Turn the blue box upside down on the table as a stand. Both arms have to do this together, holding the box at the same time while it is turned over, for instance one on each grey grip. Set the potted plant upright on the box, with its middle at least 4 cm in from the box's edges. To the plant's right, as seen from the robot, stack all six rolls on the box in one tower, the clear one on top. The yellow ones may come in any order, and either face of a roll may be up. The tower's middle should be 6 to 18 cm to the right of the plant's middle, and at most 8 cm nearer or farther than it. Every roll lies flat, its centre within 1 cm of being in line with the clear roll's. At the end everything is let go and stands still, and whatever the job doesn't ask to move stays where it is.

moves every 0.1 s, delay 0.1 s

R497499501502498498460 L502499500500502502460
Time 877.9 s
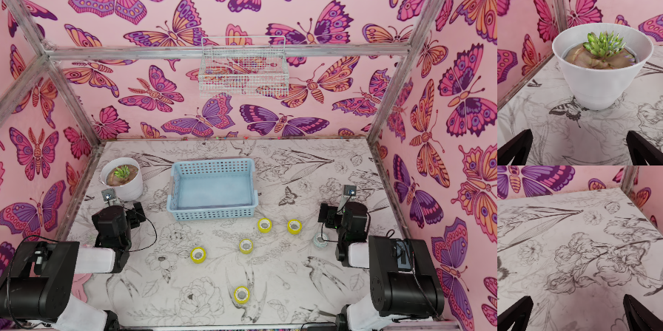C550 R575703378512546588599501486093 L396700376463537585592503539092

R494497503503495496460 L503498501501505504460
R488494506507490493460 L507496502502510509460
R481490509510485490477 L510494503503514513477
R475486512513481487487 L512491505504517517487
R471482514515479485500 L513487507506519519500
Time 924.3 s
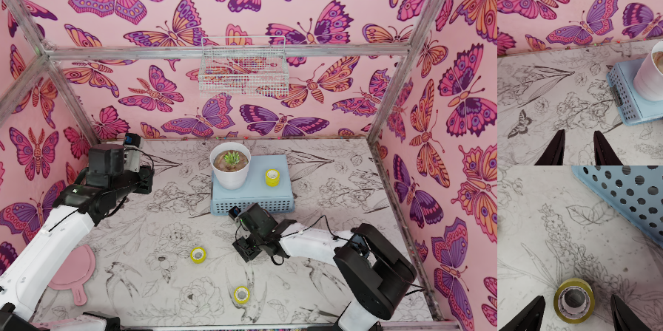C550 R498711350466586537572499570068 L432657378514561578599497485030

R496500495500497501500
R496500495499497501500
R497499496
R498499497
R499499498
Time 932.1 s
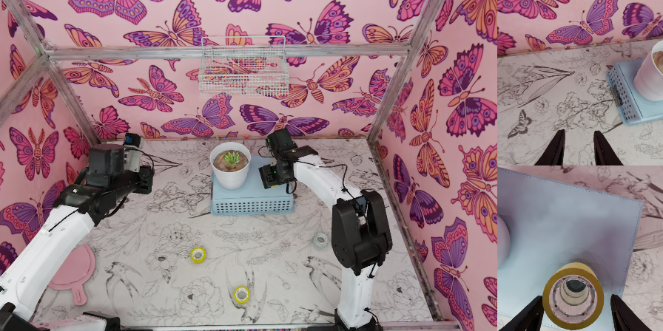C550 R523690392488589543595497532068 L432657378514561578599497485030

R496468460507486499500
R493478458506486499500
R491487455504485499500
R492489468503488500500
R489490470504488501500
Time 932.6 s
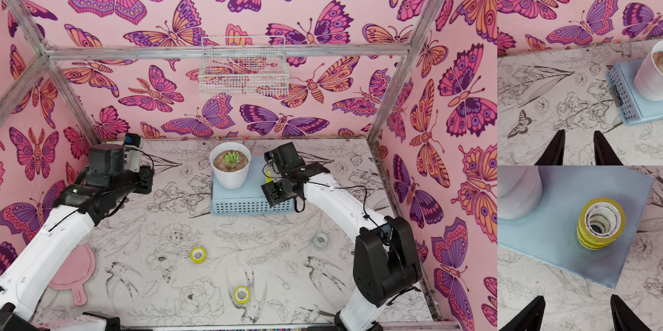C550 R522685376484588544589493545068 L432657378514561578599497485030

R486493468504488502500
R483498458502486502500
R485493470503489503500
R483494473503489504500
R481498471503489504500
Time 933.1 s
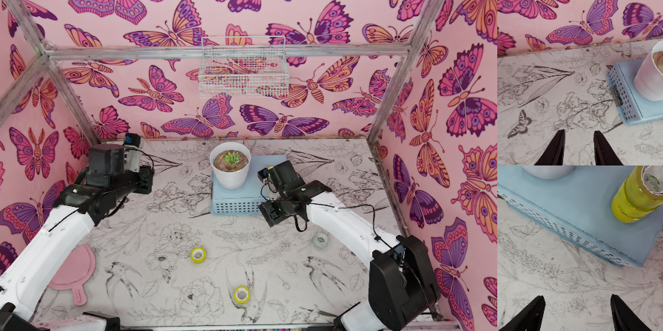C550 R519687364480588543583493555068 L432657378514561578599497485030

R477503462502486504500
R481498471502489504500
R481497474503490505500
R479499473503490505500
R476505465502488505500
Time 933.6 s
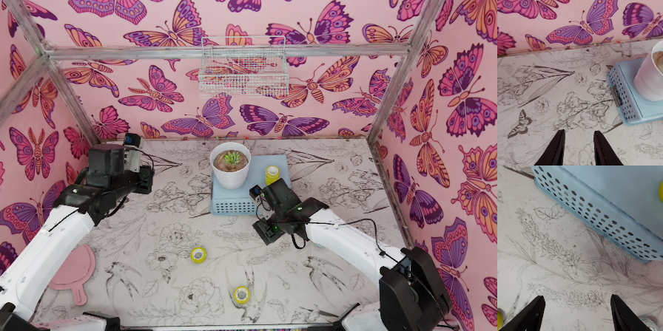C550 R513693351474588539575493565068 L432657378514561578599497485030

R481500474501491505500
R481499476501492506500
R479500474502491506500
R476505464501489506500
R481501474501492506500
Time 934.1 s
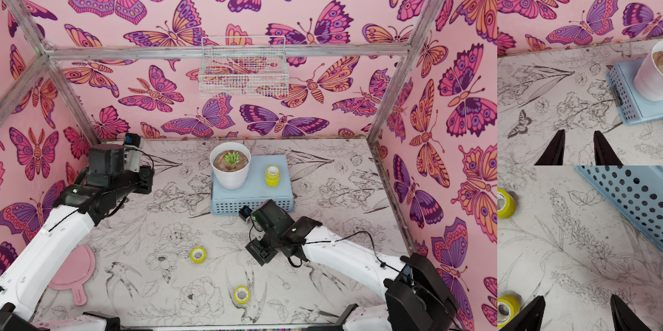C550 R506699338468589534566495575068 L432657378514561578599497485030

R482500476501493506500
R480500474501492507500
R476505464501489506500
R482501474501492505500
R483500475501493506500
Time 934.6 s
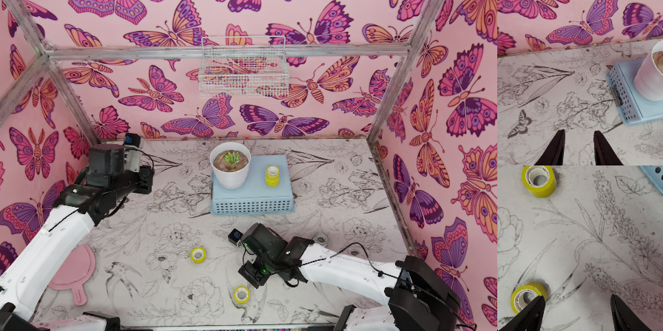C550 R500704325463589528556497583068 L432657378514561578599497485030

R483500476501493506500
R483503472500491505500
R486501477501493505500
R488500484501494505500
R490500486501494504500
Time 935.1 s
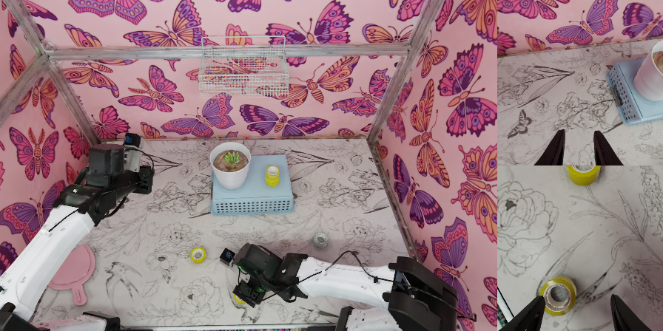C550 R496708316458588523547499588068 L432657378514561578599497485030

R491500488501494504500
R491500489501494504500
R493500490500495503500
R494498492500496503500
R494500493500495502500
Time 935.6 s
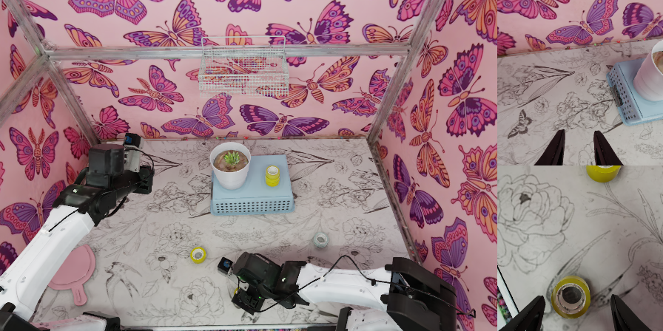C550 R495709313456587522543499590068 L432657378514561578599497485030

R495503493500494502500
R495505493500493501500
R495503493500493501500
R495499493500494502500
R495497494500495503500
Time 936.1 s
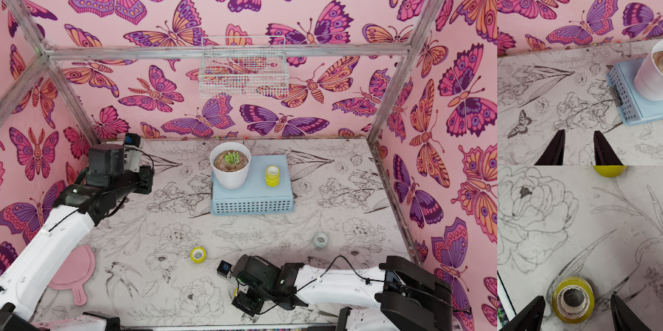C550 R495712312456587521541499591068 L432657378514561578599497485030

R496496494500495502500
R496496495500496502500
R495495495500496502500
R496495496500497502500
R497495498500498502500
